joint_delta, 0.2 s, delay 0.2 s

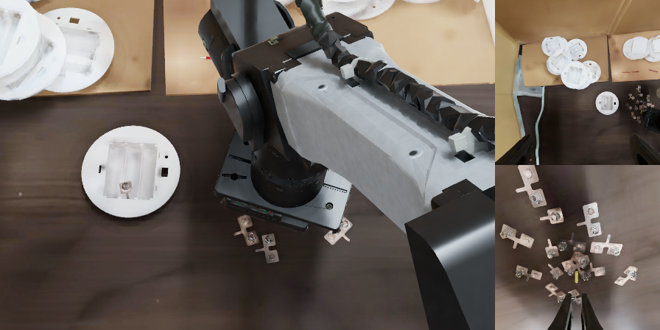R joints 25 93 52 -49 -1 43, 231 -38 32, -1 1 -100, -31 -95 -1, 11. L joints 12 77 99 -83 5 12, 279 197 324, 50 2 -87, 0 -100 -3, 93. Camera -1 -1 712, 38 -1 -93, 0 -100 1

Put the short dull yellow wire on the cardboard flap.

R505519472545500497499
